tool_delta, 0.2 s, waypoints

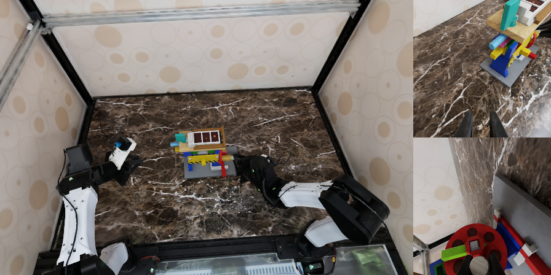R 115 838 444, -44 43 79, 0 88 -48, 15. L -233 726 376, 59 53 61, 72 0 -69, 19. Camera 927, 0 84 54, 100 0 0

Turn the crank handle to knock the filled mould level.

R488471499508496502498 L500500500500500500499
